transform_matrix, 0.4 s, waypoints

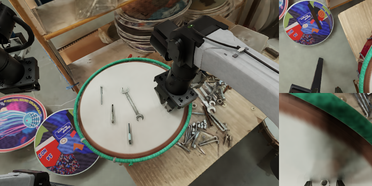R 267 -22 165, -9 21 -97, -73 -68 -8, 28. L 234 332 251, 22 9 -97, 33 -94 -1, 21. Camera -8 -26 655, 53 15 -84, 15 -98 -8
right matrix: 0.683 -0.726 -0.085 0.267 -0.701 -0.683 0.205 -0.022 -0.207 -0.080 -0.975 0.165; gripper: 0.028
left matrix: 0.917 0.332 0.220 0.234 0.320 -0.943 0.089 0.332 0.237 -0.011 -0.972 0.251; gripper: 0.021

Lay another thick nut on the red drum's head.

right matrix: 0.762 -0.648 0.011 0.270 -0.623 -0.728 0.286 -0.027 -0.177 -0.224 -0.958 0.220; gripper: 0.029
left matrix: 0.917 0.332 0.219 0.234 0.320 -0.943 0.091 0.332 0.236 -0.013 -0.972 0.251; gripper: 0.020
